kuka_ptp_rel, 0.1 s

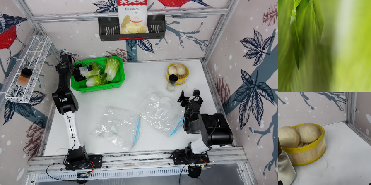R joints -2 89 11 69 14 8, 360 -352 112, 96 -25 -16, -27 -96 -10, 93. L joints 12 155 150 -58 21 87, 614 381 49, 48 -25 -84, -87 -24 -43, 68. Camera -141 -18 969, 53 -1 -85, -4 -100 -2

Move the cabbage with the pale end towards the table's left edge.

L: PTP_REL {A1 -0.04, A2 -0.64, A3 -1.19, A4 0.80, A5 -0.05, A6 -0.33}
L: GRIP(26.9)
